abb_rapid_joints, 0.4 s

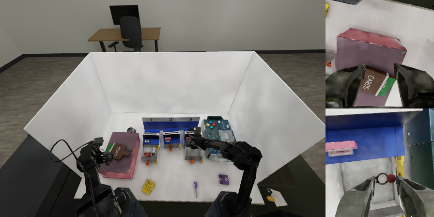R joints 26 16 30 -33 36 60, 375 -171 91, 32 -19 -93, -15 -98 15, 30. L joints 36 -27 47 -4 65 26, 180 406 227, 9 1 -100, -18 98 -1, 50. Camera -123 36 1010, 69 4 -72, 3 -100 -3
T_ROB_R: MoveAbsJ [26.0,16.5,30.1,-33.2,35.6,60.2], vmax, fine, tool0;
T_ROB_R: g_MoveTo 29.9;
T_ROB_L: MoveAbsJ [35.9,-26.8,47.4,-4.2,65.4,26.2], vmax, fine, tool0;
T_ROB_L: g_MoveTo 49.6;

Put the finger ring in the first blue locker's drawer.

T_ROB_R: MoveAbsJ [34.9,17.3,28.8,-30.5,39.9,57.1], vmax, fine, tool0;
T_ROB_R: g_MoveTo 19.1;
T_ROB_L: g_MoveTo 49.5;
